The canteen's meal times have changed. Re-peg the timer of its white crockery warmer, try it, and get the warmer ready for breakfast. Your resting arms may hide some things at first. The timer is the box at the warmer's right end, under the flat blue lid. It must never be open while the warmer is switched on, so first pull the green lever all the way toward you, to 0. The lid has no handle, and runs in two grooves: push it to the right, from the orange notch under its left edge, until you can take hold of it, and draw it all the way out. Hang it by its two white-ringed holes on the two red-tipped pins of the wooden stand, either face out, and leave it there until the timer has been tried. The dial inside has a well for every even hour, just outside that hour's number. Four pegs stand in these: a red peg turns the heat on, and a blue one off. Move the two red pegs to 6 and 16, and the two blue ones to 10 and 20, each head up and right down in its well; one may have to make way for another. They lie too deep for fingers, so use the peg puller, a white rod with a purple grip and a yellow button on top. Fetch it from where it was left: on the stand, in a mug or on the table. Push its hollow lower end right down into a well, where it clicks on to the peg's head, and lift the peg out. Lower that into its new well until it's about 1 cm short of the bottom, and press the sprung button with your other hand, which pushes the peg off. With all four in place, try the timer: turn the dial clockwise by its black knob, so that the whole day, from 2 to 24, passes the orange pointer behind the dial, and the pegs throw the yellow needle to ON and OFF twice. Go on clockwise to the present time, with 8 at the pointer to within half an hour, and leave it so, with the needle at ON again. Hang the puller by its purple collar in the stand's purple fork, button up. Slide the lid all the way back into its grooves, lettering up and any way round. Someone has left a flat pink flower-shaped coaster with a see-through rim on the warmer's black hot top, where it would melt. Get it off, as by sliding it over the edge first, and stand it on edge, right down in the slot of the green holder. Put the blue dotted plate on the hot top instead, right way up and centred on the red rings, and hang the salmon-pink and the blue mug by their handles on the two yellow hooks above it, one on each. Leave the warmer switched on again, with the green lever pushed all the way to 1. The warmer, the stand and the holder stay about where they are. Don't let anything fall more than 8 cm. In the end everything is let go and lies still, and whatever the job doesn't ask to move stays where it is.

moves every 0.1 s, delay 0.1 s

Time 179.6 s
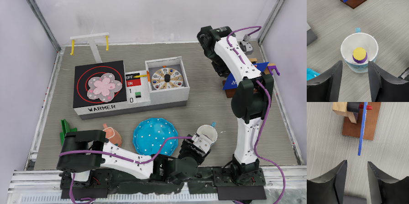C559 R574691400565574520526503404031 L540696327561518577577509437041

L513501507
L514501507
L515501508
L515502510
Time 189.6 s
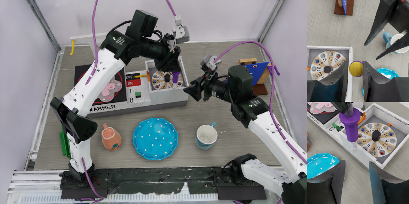C559 R527667369424525560563505577037 L520649377585551513515499401022

R492480501507494504500
R493481502507495504500
R495483501506496503500
R497487501504498502500
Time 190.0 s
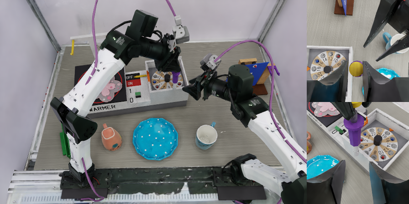C559 R525664369421520558559503580037 L520649377585551513515499401022

R499493500
hold
R501503500
R501504500
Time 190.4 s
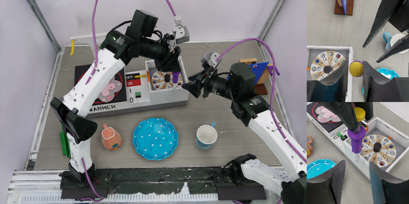C559 R525662369420517557559501581037 L520649377585551513515499401022

R501504500
R501504500
R501504500
R501504500
R501504500
R501504500
R501504500
R492507506498497499500
R485510510497494500500
R484509511498494500500
R482501510501494501500
R482494507503494502500
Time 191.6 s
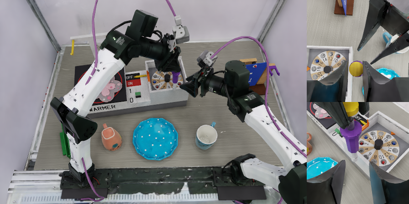C559 R523669374420525555558507581037 L520649377585551513515499401022

R481485504506494503500
R483484503506495503500
R485487503505495503500
R486488503505496503500
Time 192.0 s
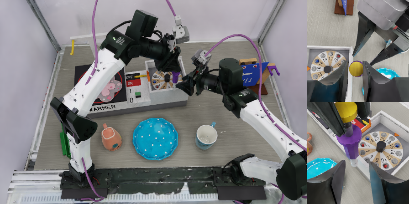C559 R519669375418524553555506583037 L520649377585551513516499401022

R486487504505497503500
R485488504505497503500
R485487504505498503500
R489487504505499503500
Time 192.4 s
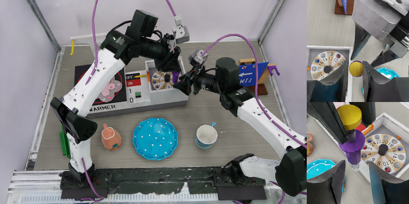C559 R516669376417523551554505584037 L520649377585551513516499401022

R492487503504499503500
R494486502504499503500
R495487502504499503500
R495487502504499502500
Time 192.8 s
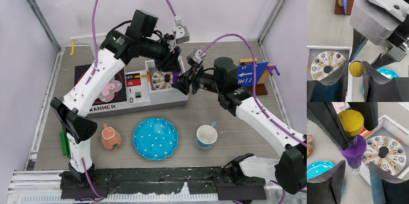C559 R516669376417523551554505584037 L520649377585551513516499401022

R495488501503499502500
R495490501503499502500
R496493500
R498498500
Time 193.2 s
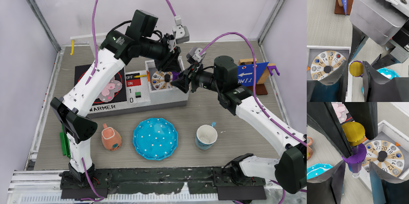C559 R514666377416519551553503585037 L520649377585551513516499401022

hold
hold
hold
hold
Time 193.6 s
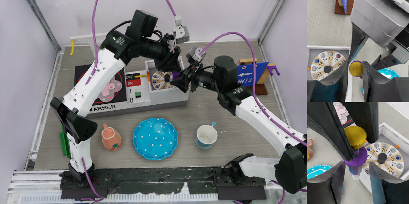C559 R514666377416519551553503585037 L520649377585551513516499401022

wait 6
R500501499499500500463
R500501499499500500463
R500501499499500500475
R501501500500501500481
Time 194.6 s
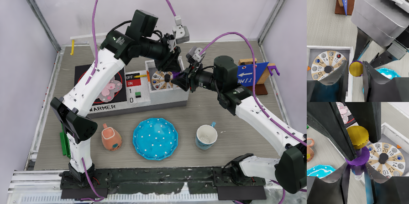C559 R514666377416519551552503585020 L520649377585551513516500401022

R501501501500501499481
R501501501500501500481
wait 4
L500501499500500500521
L500500499500500500521
L500501500500500500520
hold
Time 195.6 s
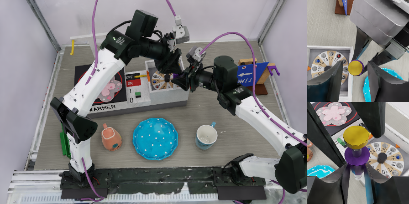C559 R514666377417519552554503584020 L520649377585551513516500401041

R500501498
R500501498
R500501498
R500501498
